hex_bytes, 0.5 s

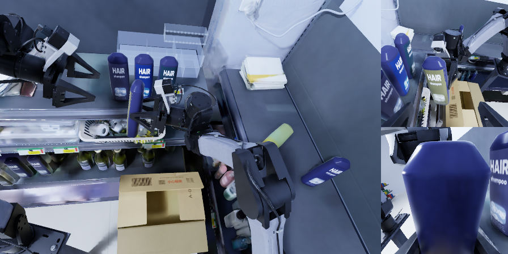R -57 517 391, -100 -4 6, 4 25 97, 57. L -159 418 374, 96 29 7, 11 -14 -98, 86. Camera 698, 16 82 55, 98 -20 0

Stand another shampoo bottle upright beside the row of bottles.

7CA7A58C88E980A819D257FA8048067F38027F9111
